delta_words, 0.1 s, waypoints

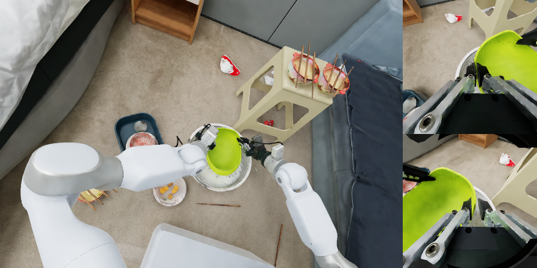R 398 797 329, -33 64 69, 90 0 43, 17. L 258 797 343, 46 64 62, 81 0 -59, 7. Camera 1025, 24 90 38, 97 -26 0

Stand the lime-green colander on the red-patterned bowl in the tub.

R right 2 up 5 near 8 tipaway 0 open 16 L right 0 tipaway 0 close 7
